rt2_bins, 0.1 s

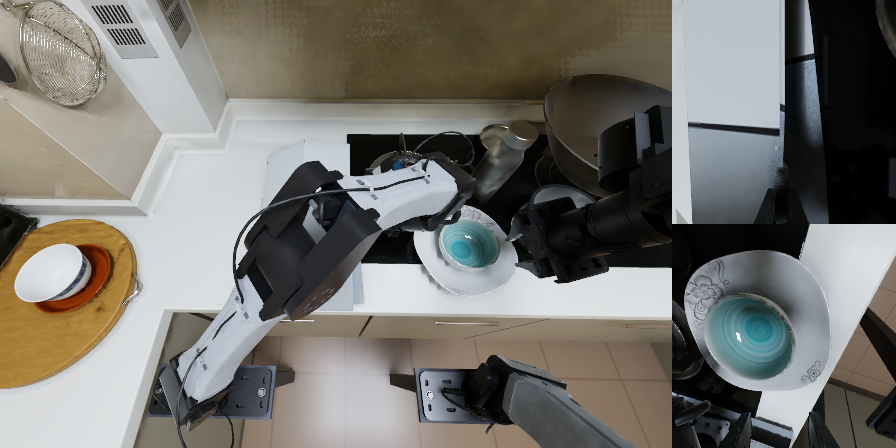R 203 -270 163, 19 6 -98, -95 -25 -20, 36. L 330 -21 51, 39 59 -71, 1 -77 -63, 9. Camera 39 10 554, 48 2 -88, 1 -100 -1

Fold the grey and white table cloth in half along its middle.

0 128 128 128 128 128 128 155 128 128 128 128 127 128 255
